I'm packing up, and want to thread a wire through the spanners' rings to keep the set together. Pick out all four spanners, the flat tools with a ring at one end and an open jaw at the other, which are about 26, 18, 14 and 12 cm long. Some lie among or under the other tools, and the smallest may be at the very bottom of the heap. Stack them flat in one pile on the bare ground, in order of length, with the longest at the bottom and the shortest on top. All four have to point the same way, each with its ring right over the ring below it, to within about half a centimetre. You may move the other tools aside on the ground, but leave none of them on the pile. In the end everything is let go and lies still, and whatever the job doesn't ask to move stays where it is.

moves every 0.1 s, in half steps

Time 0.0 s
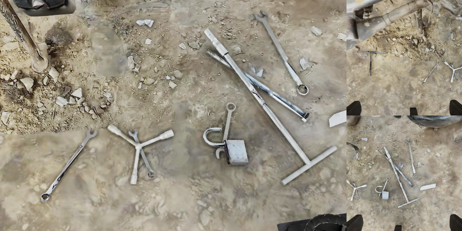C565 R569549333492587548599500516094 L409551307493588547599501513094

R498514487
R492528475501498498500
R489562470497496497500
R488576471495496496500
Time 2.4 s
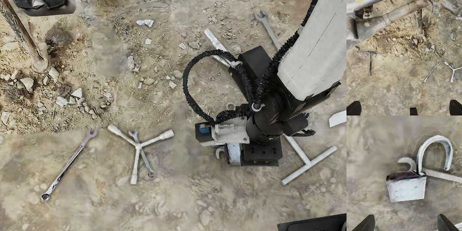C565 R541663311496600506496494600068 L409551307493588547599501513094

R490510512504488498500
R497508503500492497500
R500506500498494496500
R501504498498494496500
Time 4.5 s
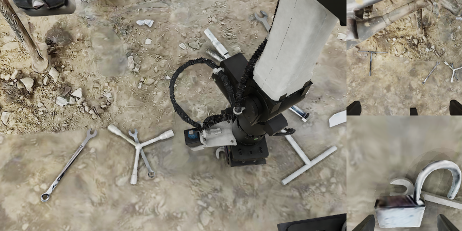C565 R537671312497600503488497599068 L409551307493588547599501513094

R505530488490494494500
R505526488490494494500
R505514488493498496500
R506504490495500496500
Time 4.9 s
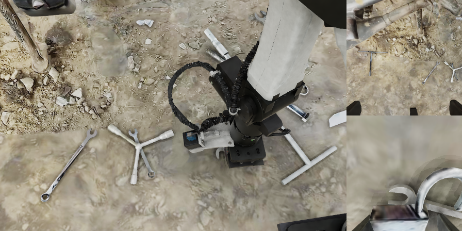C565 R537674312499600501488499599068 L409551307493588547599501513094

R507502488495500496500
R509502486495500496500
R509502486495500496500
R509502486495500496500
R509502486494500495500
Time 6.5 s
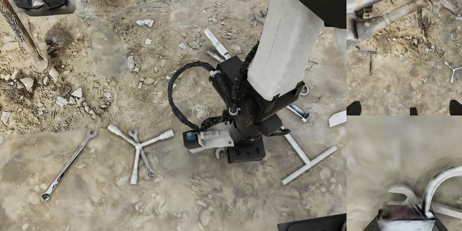C565 R537674312498600502488498599051 L409551307493588547599501513094

R507502485494498495460
R509502486493500496460
R509502486493500496460
R506482490497500497490
R504462493
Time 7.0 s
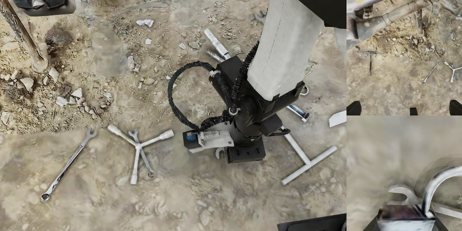C565 R537674312498600502488498599051 L409551307493588547599501513094

R507446495500510500490
R510436501502522501490
R528452495499550502490
R546472486494574500490
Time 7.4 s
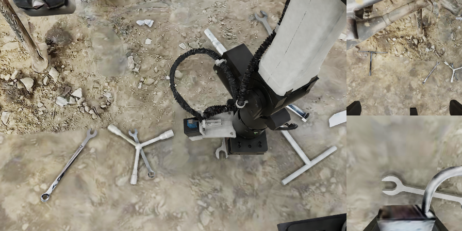C565 R537666315495600507500493600051 L409551307493588547599501513094

R560488475490594499490
R560490475492602501490
R558498478493604499490
R554504483494604498490
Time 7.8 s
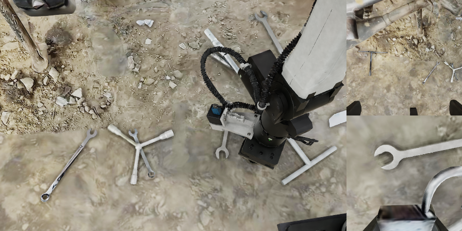C565 R547667309499600501547499589051 L409551307493588547599501513094

R537522505497580497490
R523538522497558497490
R513542522497534497490
R509532521497522497490
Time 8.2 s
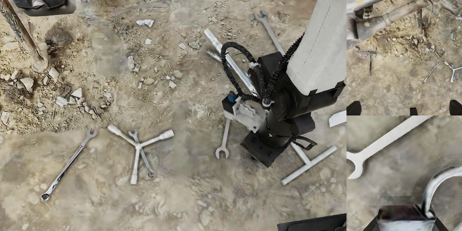C565 R550672312499600500569500572051 L409551307493588547599501513094

R507518514498512499490
R508512506498508499490
R507508501497506497490
R507506498497506497490
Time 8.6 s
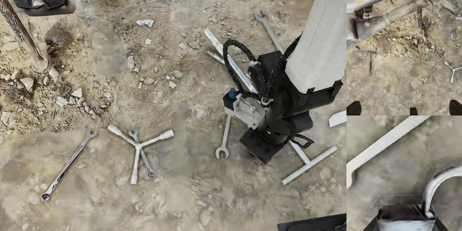C565 R551673313499600502571500570051 L409551307493588547599501513094

R505506497497504497490
R507506495497504497490
R507504495495504496490
R507504495495504496490
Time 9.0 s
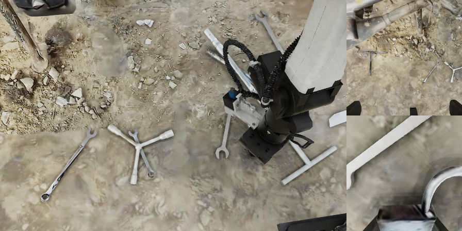C565 R550673314499600502572499570051 L409551307493588547599501513094

R507504495495504496490
R507504495495504496490
R508504494495502496490
R508504494494502498490
R508504494494502498490
R508504494495502496490
R508504491494502498490
R506504492494502498490
R508504491494502498518
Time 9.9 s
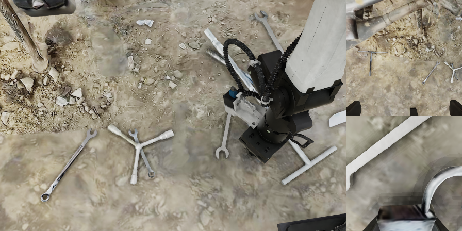C565 R550673314499600502572499569051 L409551307493588547599501513094

R508504491494502498518
R508504491494502498516
R508504491494502498500
R506504492495502496500
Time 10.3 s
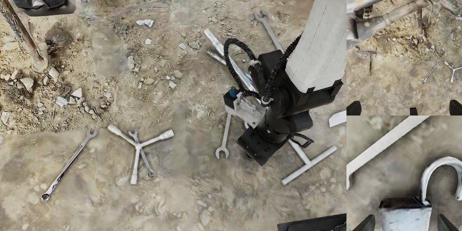C565 R551673314499600502572499569067 L409551307493588547599501513094

R506504492495502496500
R506480490
R506456490
R509432508497504497500
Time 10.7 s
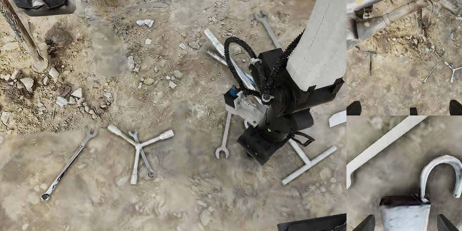C565 R551671315499600502573499569067 L409551307493588547599501513094

R510414529498506499500
R526442553494512498492
R537476571485518496492
R545494593484520494489
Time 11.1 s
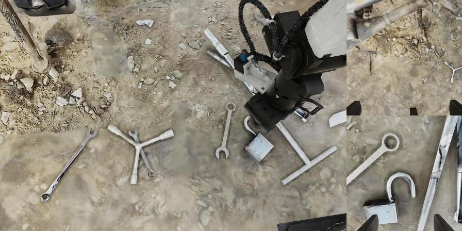C565 R553662330498600507579497561058 L409551307493588547599501513094

R545502596483520496493
R546502591481518497490
R543500591481520497493
R541500594481520497489
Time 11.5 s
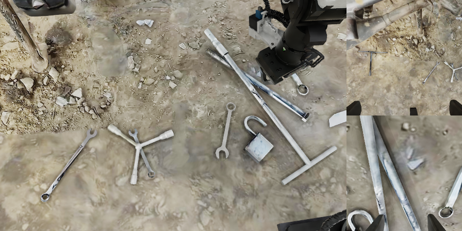C565 R560662354499600508586497551045 L409551307493588547599501513094

R538502595482522500493
R536504585482522500491
R536504575480524499494
R531522547479522500494
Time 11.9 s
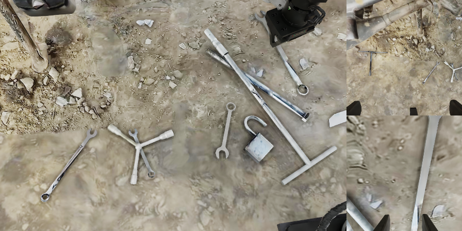C565 R566661377500600510591496541034 L409551307493588547599501513094

R528538526479518500500
R519546496482512500500
R514546483484508500500
R508532478487506500500
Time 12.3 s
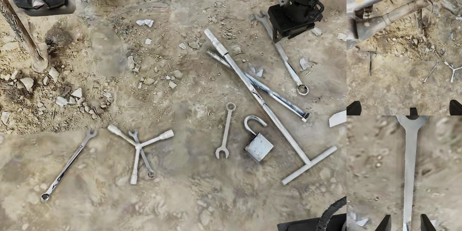C565 R569667381500600506593498536032 L409551307493588547599501513094

R505520488492504501500
R502512491493504499500
R503510490493504499500
R503510487493504499500
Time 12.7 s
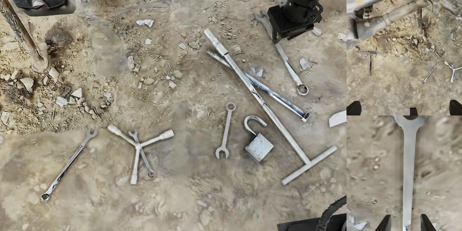C565 R570668381500600506594498535032 L409551307493588547599501513094

R502510486492502501500
R502510486492502501500
R502510486492502501500
R503510484492502501500
R503510484492502501500
R501510483492502501500
R500510484493502499500
R500510484493502499500
R500510484492502501500
R500510484492502501500
R502524491494504500500
R505538497496506499500
R505546497494506500500
R507546495494506500500
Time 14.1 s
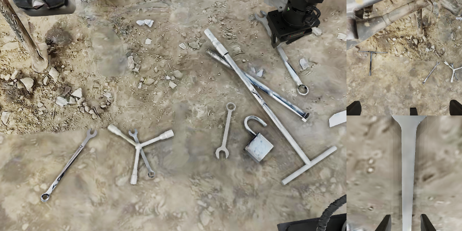C565 R570672381500600504594499534032 L409551307493588547599501513094

R505536497
R503526500
R502512504
R500502506500500500500
